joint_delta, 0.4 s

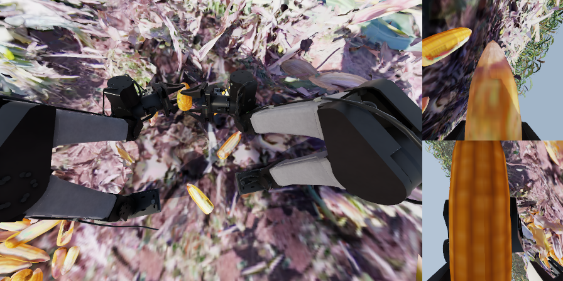R joints 19 91 27 45 -49 103, 297 -7 304, 34 92 -21, -51 -1 -86, 66. L joints -19 105 35 54 47 -105, 347 4 284, 37 -90 -21, 49 0 87, 46. Camera 48 -14 715, 24 -11 -96, -18 -98 7

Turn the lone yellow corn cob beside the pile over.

R503504513499525506489 L500500500500500500488
